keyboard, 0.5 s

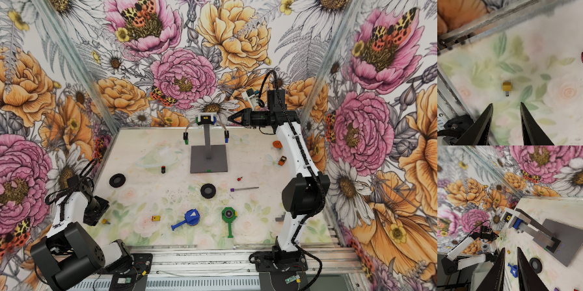R 53 525 577, -91 30 29, 41 74 53, 20. L -502 817 295, -18 98 5, 34 1 94, 43. Camera 887, 0 77 64, 100 0 0

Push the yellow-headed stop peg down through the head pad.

L> a5 f34 s1
